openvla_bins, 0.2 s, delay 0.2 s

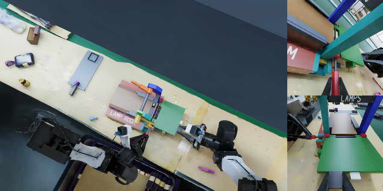R 155 144 988, -85 -28 44, 41 -88 23, 22. L 6 173 996, 66 -56 50, 65 10 -75, 12. Camera 1053, 0 -27 -96

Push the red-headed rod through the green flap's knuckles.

128 128 129 122 125 129 0 128 127 129 128 129 128 0
